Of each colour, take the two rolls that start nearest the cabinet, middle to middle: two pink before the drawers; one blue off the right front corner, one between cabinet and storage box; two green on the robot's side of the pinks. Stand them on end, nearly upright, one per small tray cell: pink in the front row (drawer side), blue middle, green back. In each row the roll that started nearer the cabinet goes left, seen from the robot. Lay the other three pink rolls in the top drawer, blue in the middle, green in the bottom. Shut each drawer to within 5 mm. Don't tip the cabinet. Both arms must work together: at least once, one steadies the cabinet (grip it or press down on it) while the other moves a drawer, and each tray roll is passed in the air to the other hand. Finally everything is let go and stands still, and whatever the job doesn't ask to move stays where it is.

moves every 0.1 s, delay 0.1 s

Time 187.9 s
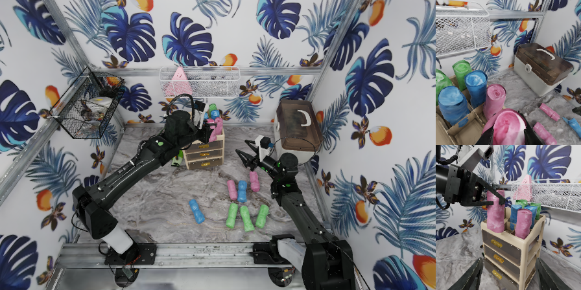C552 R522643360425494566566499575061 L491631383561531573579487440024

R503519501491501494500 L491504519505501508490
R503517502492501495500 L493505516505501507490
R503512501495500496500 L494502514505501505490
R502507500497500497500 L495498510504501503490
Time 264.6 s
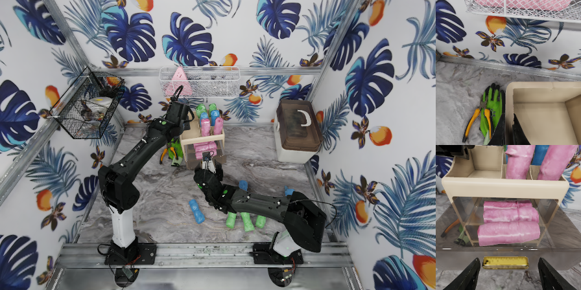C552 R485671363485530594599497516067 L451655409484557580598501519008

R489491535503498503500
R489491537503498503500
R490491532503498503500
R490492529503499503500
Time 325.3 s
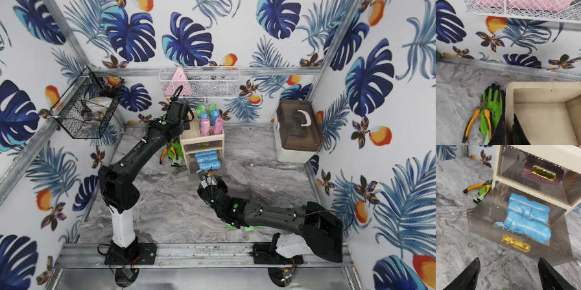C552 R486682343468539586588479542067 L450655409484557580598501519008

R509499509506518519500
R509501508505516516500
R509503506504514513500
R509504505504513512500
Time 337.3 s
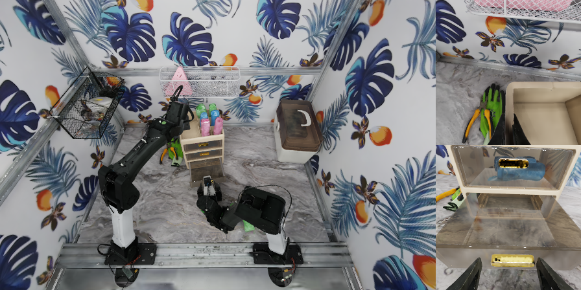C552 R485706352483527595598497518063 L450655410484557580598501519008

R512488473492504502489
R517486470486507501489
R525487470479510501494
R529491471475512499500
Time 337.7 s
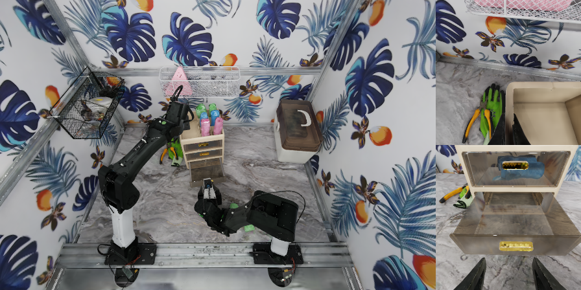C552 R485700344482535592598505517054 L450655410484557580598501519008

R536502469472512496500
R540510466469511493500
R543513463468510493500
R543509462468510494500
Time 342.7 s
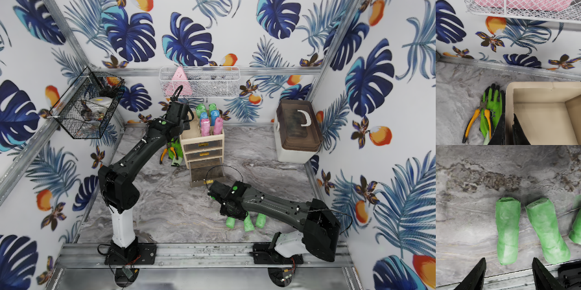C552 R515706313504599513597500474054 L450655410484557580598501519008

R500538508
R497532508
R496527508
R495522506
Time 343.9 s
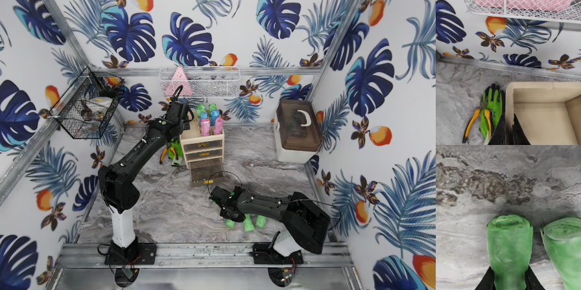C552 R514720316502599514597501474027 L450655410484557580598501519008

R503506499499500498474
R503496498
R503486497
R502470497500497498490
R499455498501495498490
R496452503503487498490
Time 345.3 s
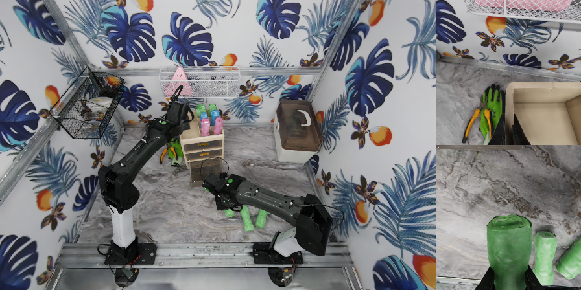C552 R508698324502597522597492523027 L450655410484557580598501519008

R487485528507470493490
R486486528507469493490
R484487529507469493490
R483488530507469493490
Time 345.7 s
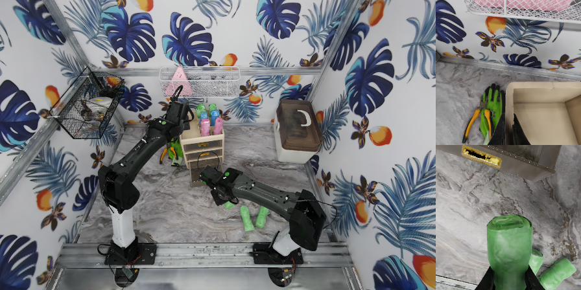C552 R504695331502596526586485549027 L450655410484557580598501519008

R482488532507470494490
R481488532508470495490
R480489532508470496490
R479490532508469496490
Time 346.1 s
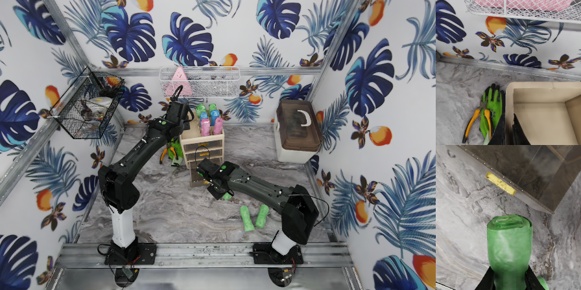C552 R500693339499595530568478570027 L450655410484557580598501519008

R478490533508469496490
R477491533508469496490
R476491532507469497490
R475492532507469497490
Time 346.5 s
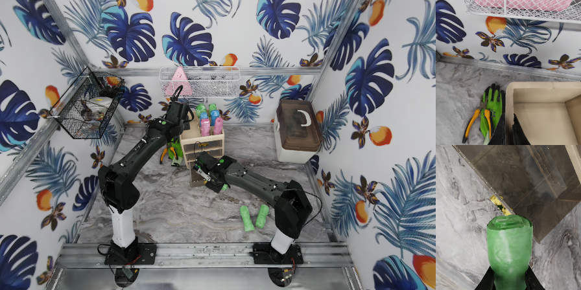C552 R496692347495594534544471585027 L450655410484557580598501519008

R474493532507469497490
R474494531506469497490
R475495529506470498490
R479495522505477500490
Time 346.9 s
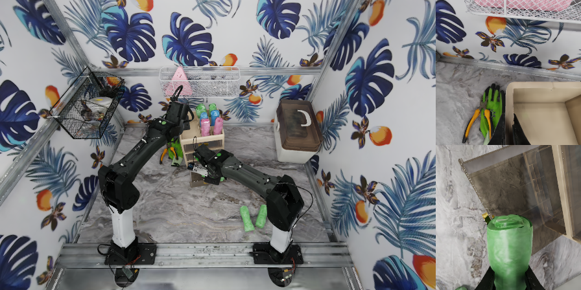C552 R491692356491593536517466593027 L450655410484557580598501519008

R481496518505480500490
R482497516504482501490
R482497517504483501490
R484498517504486502490
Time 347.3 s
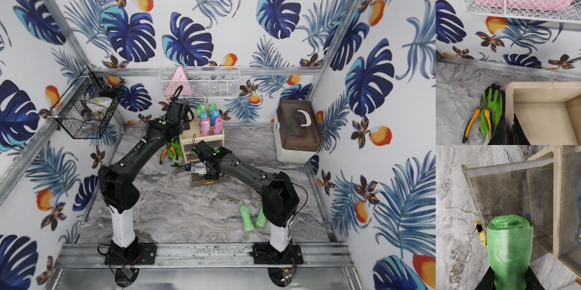C552 R488692360487592536498464593027 L450655410484557580598501519008

R485497515503488502490
R485497513503489502490
R485497513503490502490
R486499513503490502490
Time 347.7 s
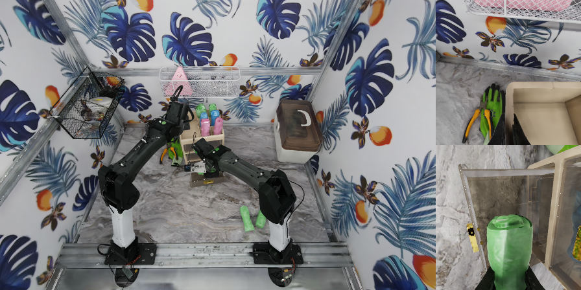C552 R487693362485592536489463592027 L450655410484557580598501519008

R487498511503492503490
R489497509502494503490
R489495507502496504490
R489495507502497504490
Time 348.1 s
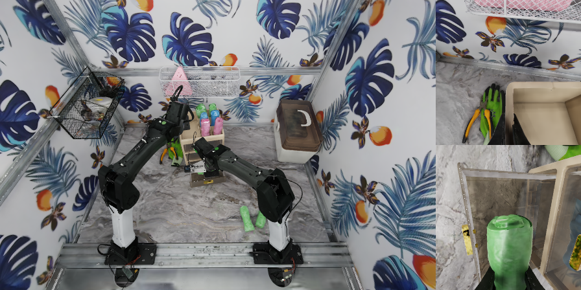C552 R486694363484592535483462591027 L450655410484557580598501519008

R490496507502498504490
R490496507502499504490
R491496506501499504490
R491496506501499504490
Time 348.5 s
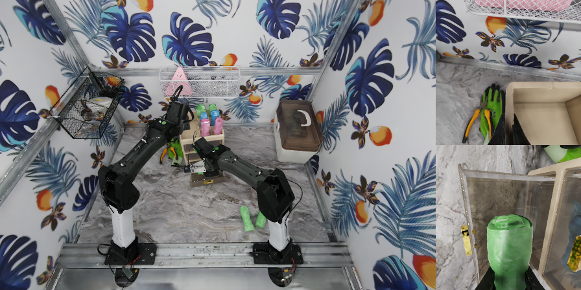C552 R486694364484592535483462591027 L450655410484557580598501519008

R491496506501499504490
R491496506501499504490
R491496506501499504490
R491496506501499504490
R491496506501499504490
R491496506501499504490
R492496505501499503490
R493497504501500503490
R493497504
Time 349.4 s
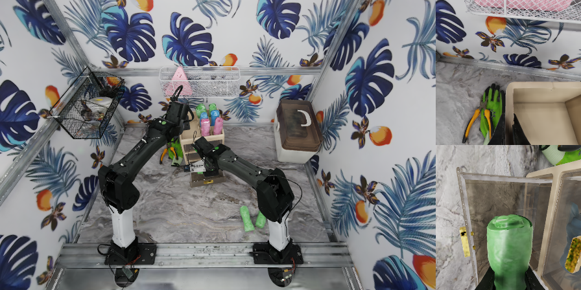C552 R485693364482592535483462591027 L450655410484557580598501519008

R494498504
R494498504
R494498504
R494498503
R494498503
R495498503
R495498503
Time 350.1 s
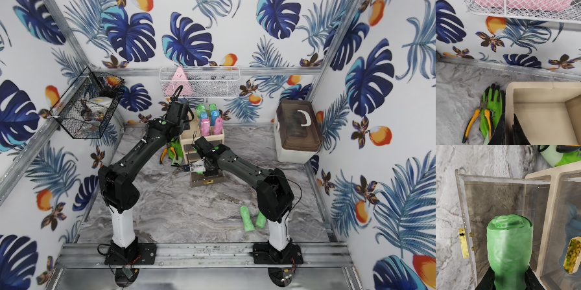C552 R485693364482592536483461591027 L450655410484557580598501519008

R495498503
R496498502
R496497502
R496497502
R495504506501500502490
R494510509502500502490
R494522515503500502490
R494532518503500501490
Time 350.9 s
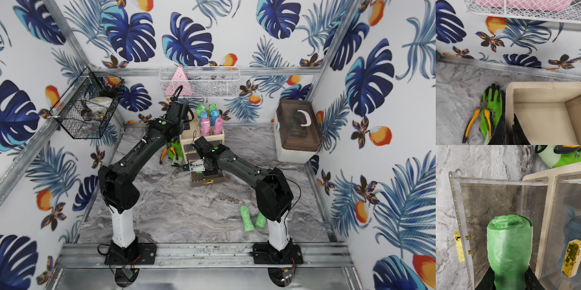C552 R483695367480591537484459590027 L450655410484557580598501519008

R496535518503499501490
R495531518504499501490
R495523517505499502490
R494518517505499502490
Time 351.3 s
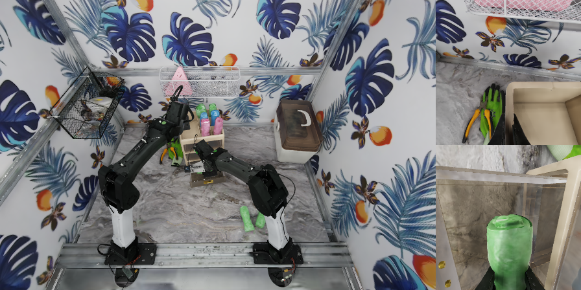C552 R482706372480590539484458589027 L450655410484557580598501519008

R495515514505500502490
R497514511503500501490
R499511506502500500517
R500507504502500500517
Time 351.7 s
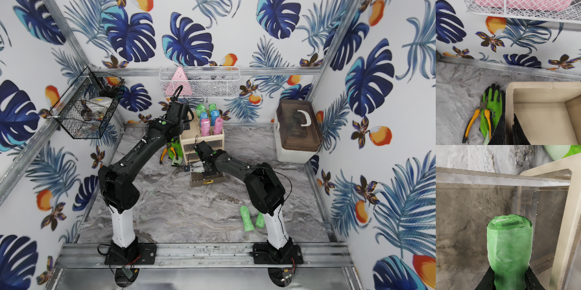C552 R481708375479589541484455588028 L450655410484557580598501519008

R501505502501500500515
R502505501
R503506499
R503507499
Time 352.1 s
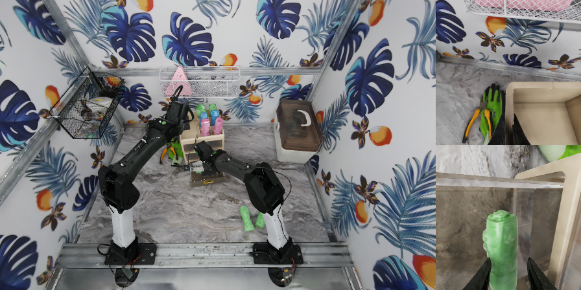C552 R481708376478588543485454587042 L450655410484557580598501519008

R503507498
R503502496
R503497493498500498500
R505483487495500498500
R506469481493501498500
R509455476493506500511
R512447471493512502511
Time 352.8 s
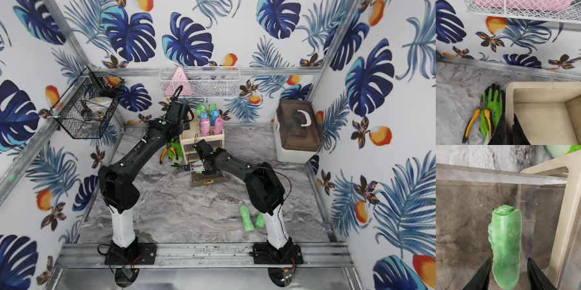C552 R482704374481590539484458590047 L450655410484557580598501519008

R519451463493518504506
R523459459493522504500
R523474466494519503500
R528488464493520502500
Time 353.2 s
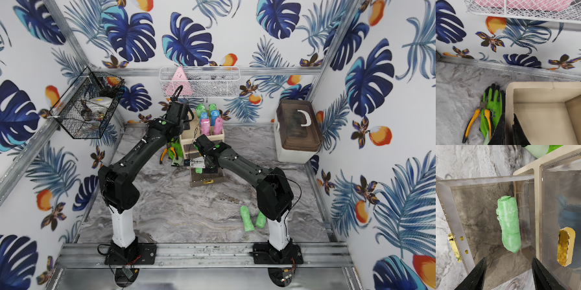C552 R486689365482591537501462593053 L450655410484557580598501519008

R531498461492522501500
R528500465493520501500
R527497465495521502500
R528497465496523504500
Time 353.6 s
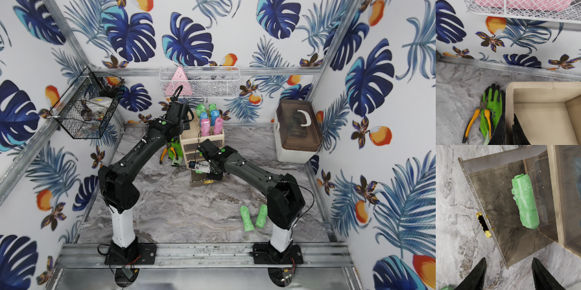C552 R494690356487593534518469593053 L450655410484557580598501519008

R525499470496520503500
R526499469496521503500
R527502468496524503500
R524503471496519502500
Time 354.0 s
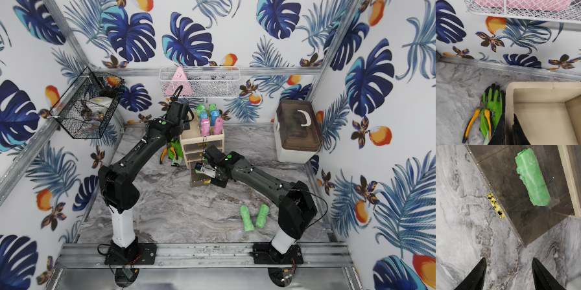C552 R501691347490594532537474589053 L450655410484557580598501519008

R525503470496521503500
R527504469496524504500
R523505474496519502500
R524505472496521502500
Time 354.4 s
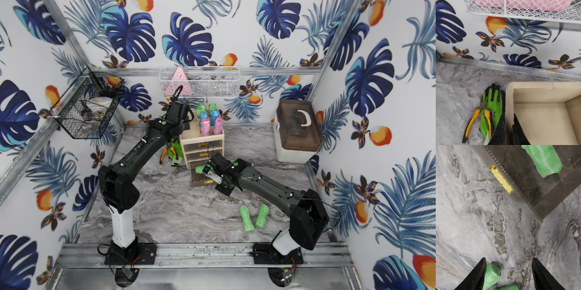C552 R509692338493596528556480580053 L450655410484557580598501519008

R525506471495523503500
R531511464494526503500
R532510462494528504500
R530510462493529504500
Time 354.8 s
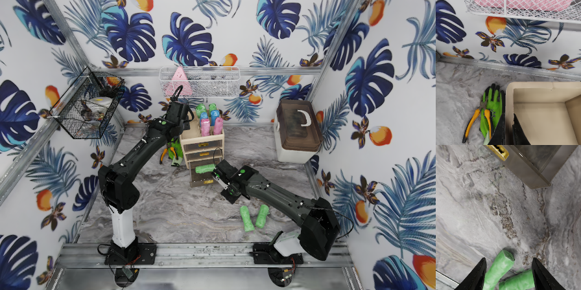C552 R517695329496597525574486566053 L450655410484557580598501519008

R529511463492530505500
R528512464492529504500
R526512466492527504500
R522509472493522503500
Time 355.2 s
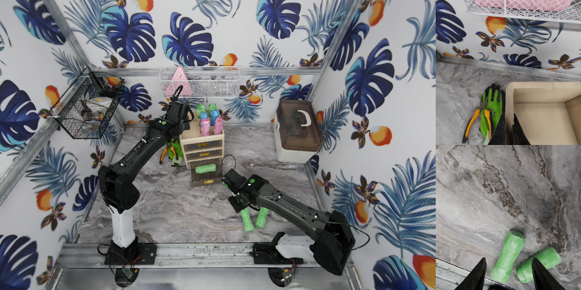C552 R524697320497598521587492548053 L450655410484557580598501519008

R519508476494519502500
R517507479495516501500
R516508480495514501500
R514507483496512500500
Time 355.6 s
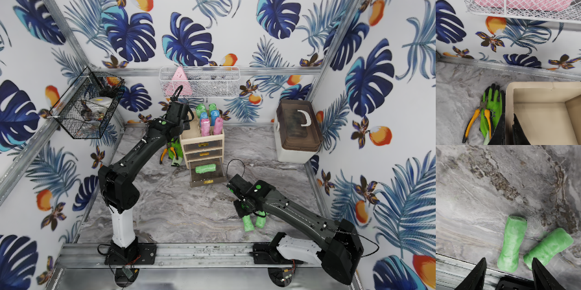C552 R527699315497598517594497534053 L450655410484557580598501519008

R513506484496510500500
R512505487497509500500
R512505487497508500500
R512505487497508499500
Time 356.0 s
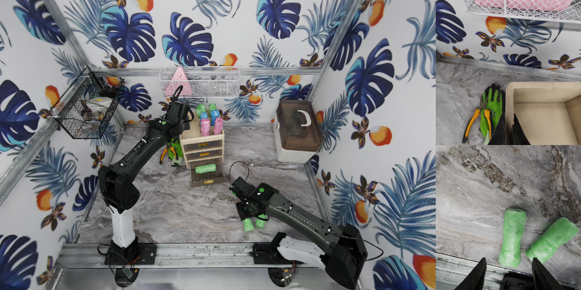C552 R529699313496599516596500527053 L450655410484557580598501519008

R512505487496508499500
R511505489497506499500
R509504491497505499500
R508504492498503498500
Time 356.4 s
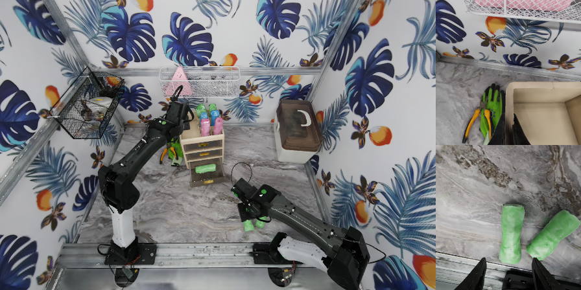C552 R530700311496599515597501522053 L450655410484557580598501519008

R507504493498502498500
R507504493498502498500
R507504493498502498500
R507504493498502498500
R507504493498502498500
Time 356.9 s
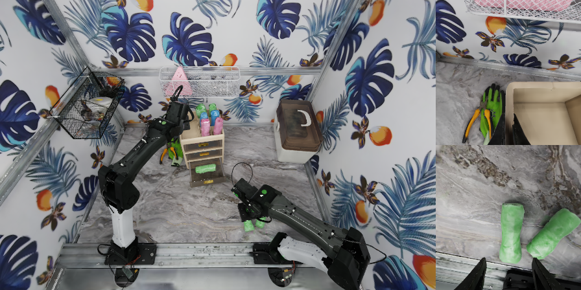C552 R530700311496599515598501521053 L450655410484557580598501519008

R507504493498501498500
R507504493498501498500
R507503493498501498500
R507504493498501498500
R507503494499501498500
R507503494
R507503494
R507504494499501498500
R507504494499501498500
R507503495
R506502496
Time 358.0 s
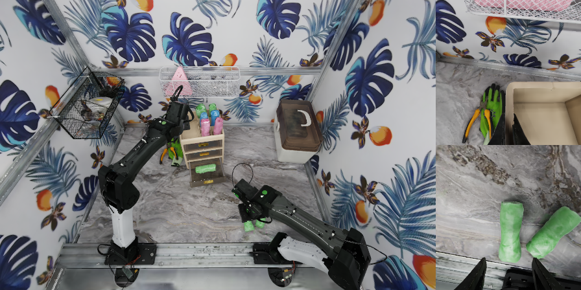C552 R530700311496599514598501521053 L450655410484557580598501519008

R505502496
R505502496
R505502496
R505502497
R505502497
R505502497
R505508497
R505513498499502498500
R504524500499502498500
R501532504500503499500
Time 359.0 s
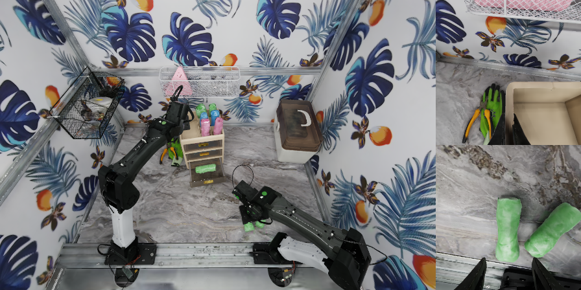C552 R532704309498599512598499521053 L450655410484557580598501519008

R499536506
R497535508
R495528510503502502500
R494524510504501503500
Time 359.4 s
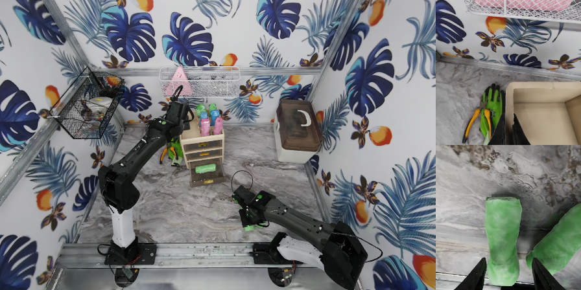C552 R533715309501600510598498519053 L450655410484557580598501519008

R494519509503501502500
R495516507503500502500
R497512506
R498509504
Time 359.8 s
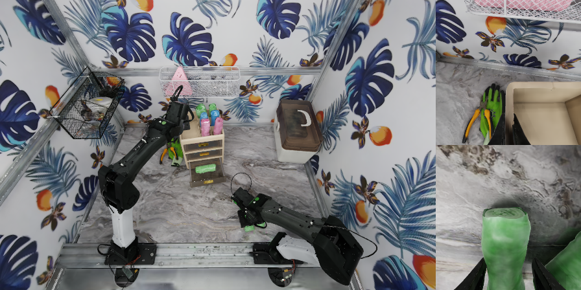C552 R532720310499599512598499519053 L450655410484557580598501519008

R499506503501501500460
R500504502501500500460
R501503501500500499465
R501503501500500499474
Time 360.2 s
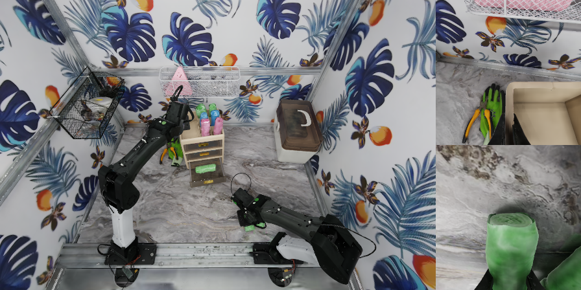C552 R531721311498599513598500519027 L450655410484557580598501519008

R501503501500500499474
R501502501500500499474
R501493500
R502484499
R500467500501498499490
R497451502502495500490
